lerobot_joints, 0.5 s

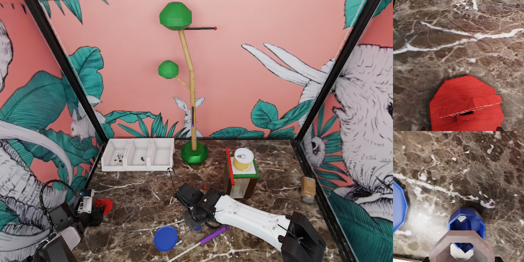R joints 56 107 85 -51 7 20, 251 33 103, 25 17 -95, 57 -82 0, 45. L joints 40 83 30 4 28 28, 303 457 54, 74 2 -67, 3 -100 1, 49. Camera -48 15 882, 70 1 -71, 0 -100 -1
{"right_j1.pos": 56.0, "right_j2.pos": 107.3, "right_j3.pos": 85.1, "right_j4.pos": -50.7, "right_j5.pos": 6.8, "right_j6.pos": 19.9, "right_grip.pos": 49, "left_j1.pos": 40.4, "left_j2.pos": 83.4, "left_j3.pos": 30.2, "left_j4.pos": 3.9, "left_j5.pos": 27.7, "left_j6.pos": 28.0, "left_grip.pos": 54}

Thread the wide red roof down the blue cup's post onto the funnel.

{"right_j1.pos": 56.0, "right_j2.pos": 105.9, "right_j3.pos": 84.6, "right_j4.pos": -51.1, "right_j5.pos": 6.8, "right_j6.pos": 19.5, "right_grip.pos": 0, "left_j1.pos": 32.0, "left_j2.pos": 76.8, "left_j3.pos": 26.1, "left_j4.pos": 7.5, "left_j5.pos": 12.0, "left_j6.pos": 10.6, "left_grip.pos": 53}
